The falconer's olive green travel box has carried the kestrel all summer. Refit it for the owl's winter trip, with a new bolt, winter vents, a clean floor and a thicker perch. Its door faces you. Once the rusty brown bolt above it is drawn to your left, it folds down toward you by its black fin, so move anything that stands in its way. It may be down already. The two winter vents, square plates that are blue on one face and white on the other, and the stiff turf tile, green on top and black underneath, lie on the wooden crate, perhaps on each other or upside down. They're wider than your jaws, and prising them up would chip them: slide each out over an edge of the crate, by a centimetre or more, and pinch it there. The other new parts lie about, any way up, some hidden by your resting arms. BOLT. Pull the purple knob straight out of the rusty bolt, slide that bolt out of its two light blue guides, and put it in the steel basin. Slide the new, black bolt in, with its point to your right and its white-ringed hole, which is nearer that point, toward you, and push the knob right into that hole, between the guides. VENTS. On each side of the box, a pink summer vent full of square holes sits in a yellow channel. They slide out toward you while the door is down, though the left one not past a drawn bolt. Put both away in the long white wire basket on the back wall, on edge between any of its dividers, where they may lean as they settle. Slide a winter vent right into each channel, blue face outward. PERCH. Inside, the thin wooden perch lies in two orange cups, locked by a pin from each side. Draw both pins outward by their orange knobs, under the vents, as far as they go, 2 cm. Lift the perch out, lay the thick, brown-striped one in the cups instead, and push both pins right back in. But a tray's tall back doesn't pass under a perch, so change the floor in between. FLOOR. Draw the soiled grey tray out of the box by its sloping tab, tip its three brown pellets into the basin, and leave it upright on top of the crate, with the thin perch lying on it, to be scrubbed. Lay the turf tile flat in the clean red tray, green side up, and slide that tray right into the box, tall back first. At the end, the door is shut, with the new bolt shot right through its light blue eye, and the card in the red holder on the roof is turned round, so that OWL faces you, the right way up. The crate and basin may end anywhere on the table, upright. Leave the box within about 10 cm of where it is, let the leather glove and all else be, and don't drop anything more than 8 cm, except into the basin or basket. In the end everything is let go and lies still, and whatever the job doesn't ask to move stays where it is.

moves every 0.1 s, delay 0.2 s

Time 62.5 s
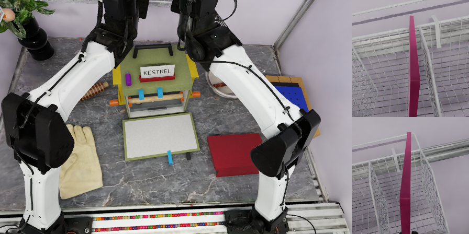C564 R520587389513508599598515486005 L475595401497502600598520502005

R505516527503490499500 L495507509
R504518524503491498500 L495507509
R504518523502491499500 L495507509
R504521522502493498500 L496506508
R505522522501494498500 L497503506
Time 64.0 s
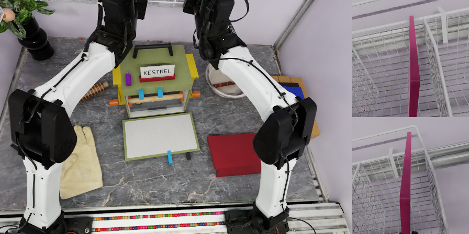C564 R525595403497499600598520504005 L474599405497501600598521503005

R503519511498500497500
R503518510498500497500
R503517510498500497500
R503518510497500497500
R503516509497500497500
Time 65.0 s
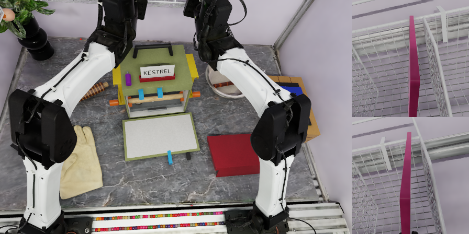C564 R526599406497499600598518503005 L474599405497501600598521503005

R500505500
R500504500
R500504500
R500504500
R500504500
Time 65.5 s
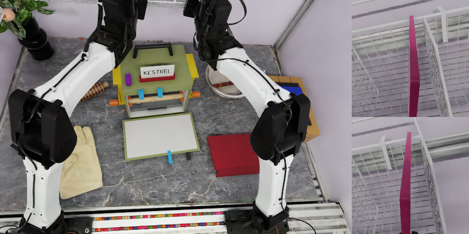C564 R526599407497500600598518503005 L474599405497501600598522503005

R500504500
R501504500
R501504500
R500504500
R500504500
R500504500
R500504500
R500504500
R500504500
R500504500499500500522 L500499500500500499522
R500504500499500500522 L499499500500500499522
R500499500501500501514 L500500500500500500514
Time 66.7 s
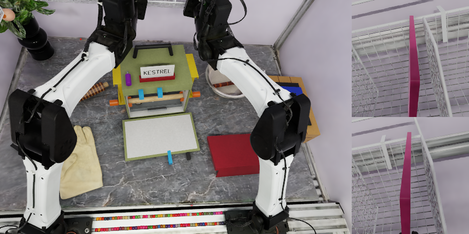C564 R526599407496500600598517504005 L474599405497501600598522503005

R500489500505500502500
R500485500506500503500
R500485499506500503500
R500486499505500503500
R500488499504500502500
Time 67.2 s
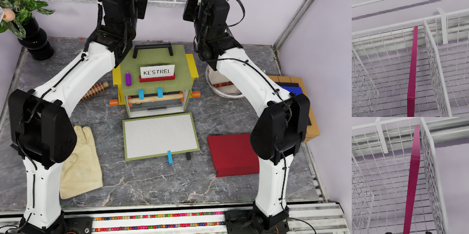C564 R526604407496505600599515503026 L474598405497501600598521503026

R501488488504501502500 L500498489501500499500
R501488477503501501500 L500495479501499499500
R502486464 L499493467
R501476454 L500482458503499498500
R503479450501501507518 L501475457500496495519
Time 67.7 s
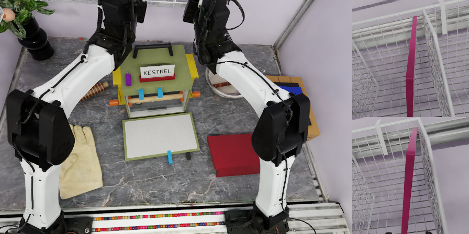C564 R527605405497503600599516503026 L473601403497504600597522502026

R506482450501502513518 L499474461497492492519
R508485458500503515510 L497482471494490492510
R509494462498503517500 L496492476489489492500
R509502463496503518500 L494494479487487492500
R508507464495502517500 L493493480488487492500
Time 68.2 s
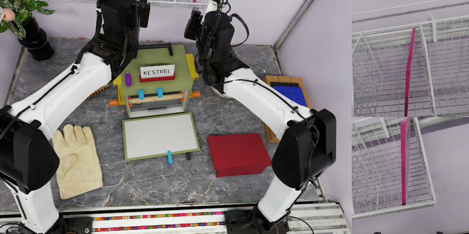C564 R527606389497508600597524501044 L476593389494505600599516505044

R508508462494502518500 L493495477488486491500
R509509460494502520500 L493503476486486491500
R509508463494502518500 L493510479486487493500
R508510463493502518500 L492516479485486493500
R506513463492501519500 L492526480484485493500
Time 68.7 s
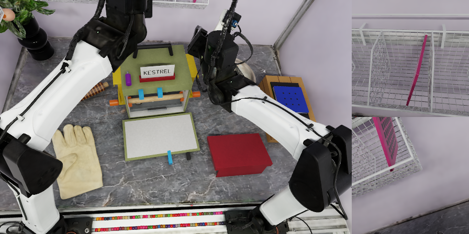C564 R530614376496516599590543496044 L476583381484515598599502516044

R505514465492501517500 L494532483484487495500
R506516464492501518500 L492535479484486494500
R506518464492501519500 L490534475485486492500
R505516468492500517500 L489530477487487494500
R504518468491500518500 L487532473488486492500
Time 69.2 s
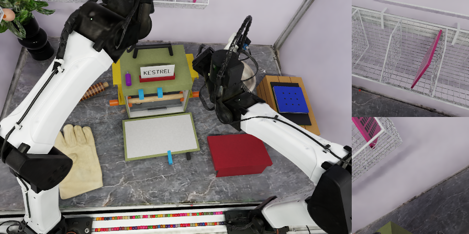C564 R533622364495525597579560489044 L474581373475527593595488529044

R503521467491500520500 L485535470489484491500
R502518471492500516500 L487533475491487494500
R502522472491500518500 L484531471494486490500
R503523474490501520500 L480528465497485487500
R502528473489501523500 L475524460501483482500
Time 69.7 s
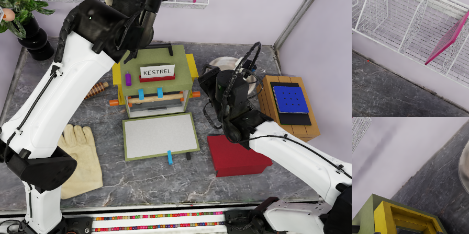C564 R536631354491533594565573481044 L472587365470539587588478541044

R501527476490501524500 L474520459505483480500
R499518483493500520500 L479514469506486485500
R498517487493500519500 L483518475508488484500
R498515492494501520500 L487524477509489483500
R498512493495501518500 L488526479507491485500
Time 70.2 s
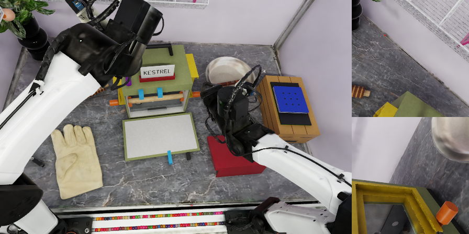C564 R536644345483543589545583468044 L466599351466548581574461555044

R498518496494501517500 L489524480508491484500
R497523499492501517500 L489525481510492483500
R497525500492501515500 L489527482508493485500
R496530503491501515500 L490530483509494484500
R494531506491501515500 L492530485511495483500
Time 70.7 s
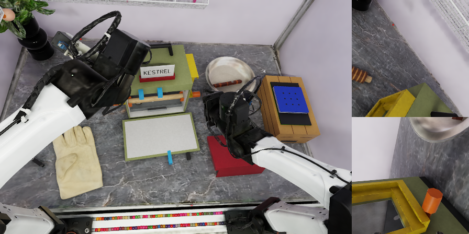C564 R536652343477547585526587459044 L461611342467549581559444558044

R495526507492501514500 L493529486509496485500
R496515504495500510500 L495530488510497484500
R496502501499499506500 L497531490512498483500
R497496500501499503500 L497530491510498486500
R499498499 L497531493511499485500
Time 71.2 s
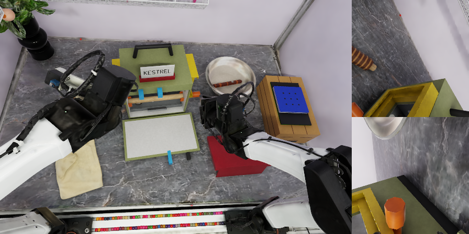C564 R535663345472553580512585448044 L457624335472546584544428554044

R500500498 L498530496513499483500
R500501497 L498524496510500487500
R500501498 L500522498510500486500
L501519500512501485500
L499525498511501486500
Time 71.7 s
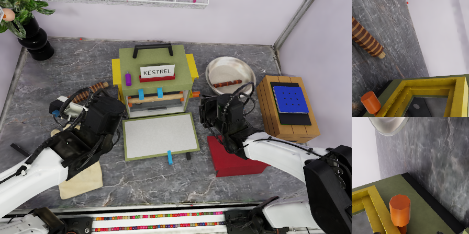C564 R534662345470552580510585449044 L456638331479541589531417546044

L499526499510501487500
L502518502511501487500
L502517503510501488500
L501518503508501490500
L501516502507501492500
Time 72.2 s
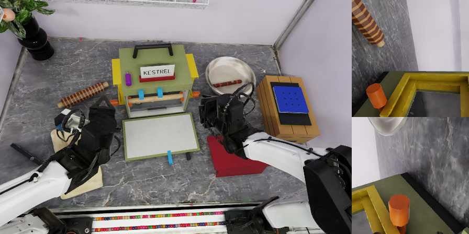C564 R534662345470552580510585449044 L457647330488533594518408534044

L501515502507501492500
L501516501506502493500
R501498500 L500517501506502493500
R501497500 L499515501506502493500
R500498500 L500514501506502493500
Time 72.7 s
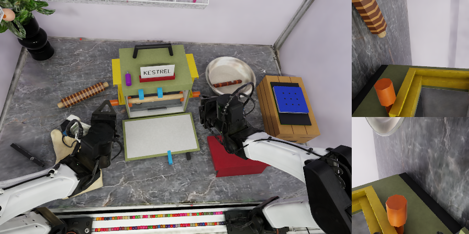C564 R534663345470553580511585448044 L458654331493526596509404527044

L501512501506502493500
L500512500505501494500
L499512499504501495500
L497511499503500496500
L496509498
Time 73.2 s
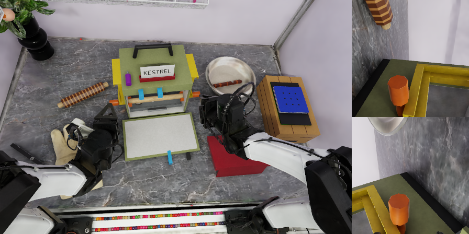C564 R534662345470552580511585448044 L460659332498521598503402521044

L496509498501500498500
L495511497
L495516497500500499500
L495517496
L495514496
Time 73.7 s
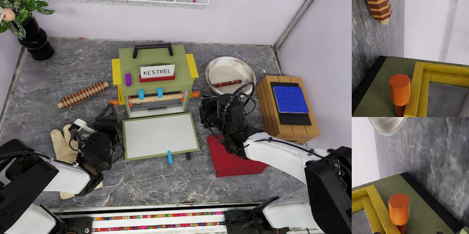C564 R534662345470552580511585448044 L461660333500517599498401517044

L495508496
L494506496
L494509496
L494510495497500502500
L494511495497500502500
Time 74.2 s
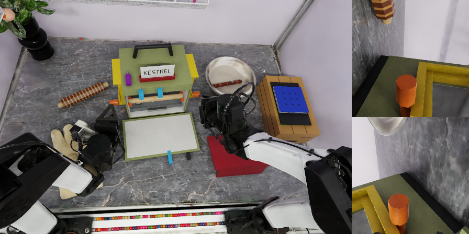C564 R534662345470552580511585448044 L461662333501515599497401515044

L495510496497499502500
L497506498
L499503499
hold
hold
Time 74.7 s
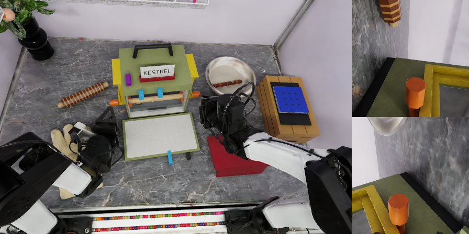C564 R534662345470552580511585448044 L460664332501517599498402517044

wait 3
R497500510501500501500 L500501509500502501500
R494501519503501502500 L501502518501504502500
R492504524502501502500 L501502524501504502500
R491501527503501502500 L504498526502504501500
R493497525503501503500 L506494521503503500500
R494497522503501502500 L505496518502502500500
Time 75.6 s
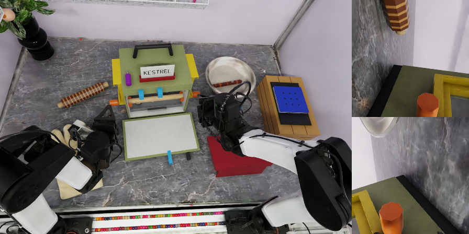C564 R533665348470553579511585448044 L457667336500520598499402520044

R495498519 L505495516
R494499517 L504492517502502499500
R496498514 L503493513
R497496511 L503496508
R498496508501500501460 L503499504500502501460
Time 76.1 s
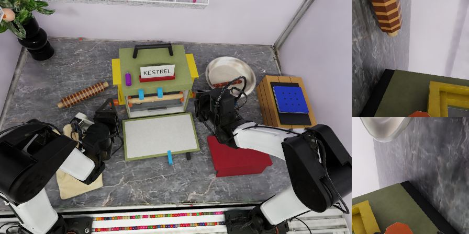C564 R531667354470552580510585449044 L458666342501517598497402517044

R498496507501500501460 L504500503500502501460
R499498506500500501478 L503499503500501501477
R499500504499500501481 L503502503499501502481
R499500504499500501481 L503502503499501502481
R499499504499500501481 L503502503499501502481
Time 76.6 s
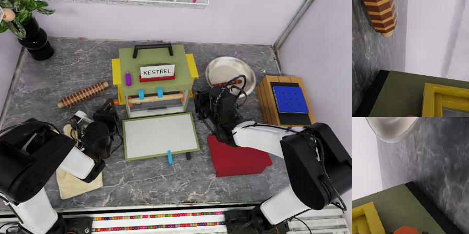C564 R531666355470550581510586450021 L458665343501516599497401516021

R503500504500499500490 L500500502500502501490
R507499505 L496498501
R511499505 L493499500
R512500504 L490500499
R511500503 L488500497
R510500502 L486501496
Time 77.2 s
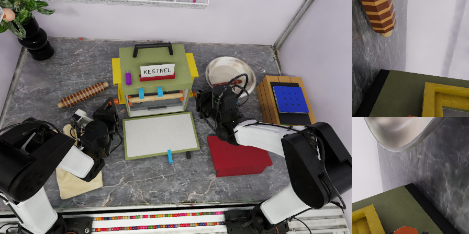C564 R532666356470550581510586450021 L457665344502516599498401516021

R511500501500500500490 L486501495
R511500501 L485501494499499501490
R510500500 L487502494
R508500500 L489502494
R507500499 L492502495
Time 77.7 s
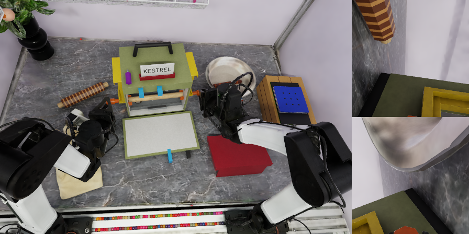C564 R535666357469551580510586450021 L455665344503516599498401516021

R507500499 L492502495
R507500499 L492502495
R507500499 L493502495
R507500499 L494502495
R507500499 L497502496
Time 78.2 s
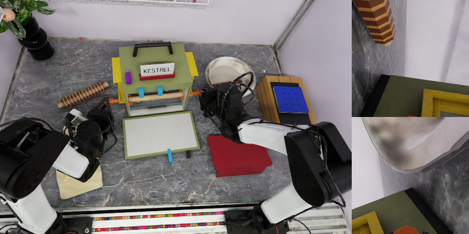C564 R535666357468551580510586450021 L453665344503516599498401516021

R507500499 L498502497
R506500499 L498502497
R506500499 L498502497
R506500499 L498502498
R506500499 L498502498
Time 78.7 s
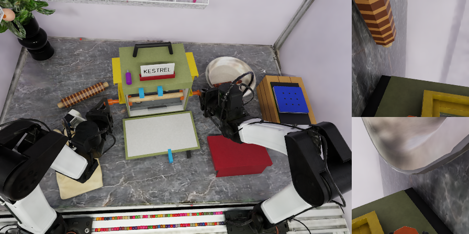C564 R536666357468551580510586450021 L453665343504516599498401516021

R502500498500503500520 L501502498499499501521
R499500498500502500520 L505502498499499501521
R499500498500502500518 L504501498499499501518
R495498498 L505493502503499499500
R502493486499502500500 L505491490503500498500
R509488474498504500500 L504489477503500498500
R510486473497504500500 L504488475503501498500
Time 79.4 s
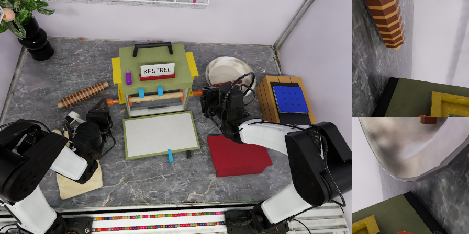C564 R537666357470551580510586449040 L452667342502520598500402520040

R518482479497509500500 L504487487504500497500
R527485484496513499500 L504484501506499496500
R535490482494516498500 L505485505506499495500
R540490482493518498500 L505485505506499495500
R540491482493518498500 L506485505506500495500
